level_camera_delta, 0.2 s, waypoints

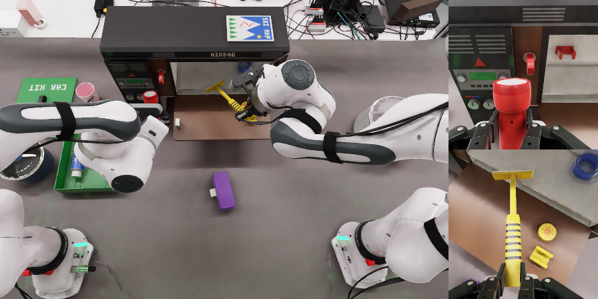R 99 772 457, -20 94 28, 82 0 57, 22. L -215 768 472, -3 47 88, 100 0 3, 35. Camera 1049, 3 92 39, 100 -3 0

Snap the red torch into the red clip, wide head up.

R517500498496474501482 L500500500500500500482
